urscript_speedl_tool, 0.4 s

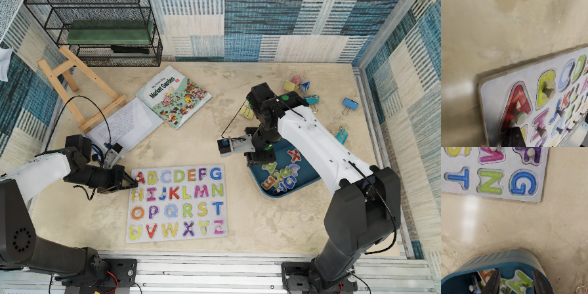R 74 683 257, -29 95 -13, -16 8 98, 28. L -281 773 207, 64 77 2, 77 -64 5, 0. Camera 791, -1 92 40, 100 1 0

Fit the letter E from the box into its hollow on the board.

speedl(in_tool([-0.082, -0.025, 0.002, 0.08, -0.05, -0.13]), a=5) # right
rq_move(177) # right
speedl(in_tool([0.000, 0.000, 0.000, 0.00, 0.00, 0.00]), a=5) # left
rq_move(255) # left
